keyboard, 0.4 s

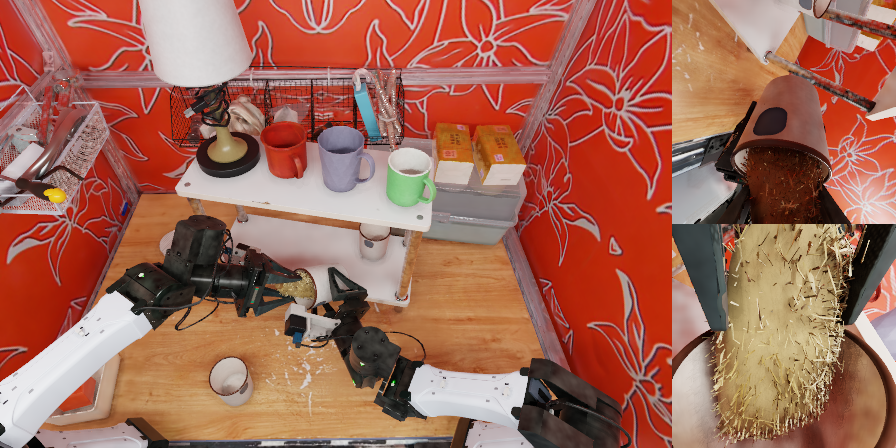R -25 642 387, -41 -4 91, 44 -88 16, 73. L -86 603 361, 86 48 19, 35 -81 46, 40. Camera 882, -1 76 64, 100 1 0

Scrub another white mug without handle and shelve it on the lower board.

R> x11 L> f1 i29 e19 j12 x10
